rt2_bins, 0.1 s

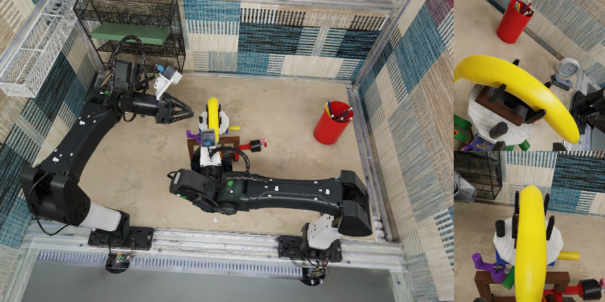R 201 20 287, 96 8 -26, 10 -99 6, 49. L 295 97 313, 14 -92 -37, -78 -33 53, 31. Camera -184 -28 946, 49 1 -87, 6 -100 2

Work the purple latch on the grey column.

0 128 128 128 128 128 128 114 128 128 128 128 128 128 169
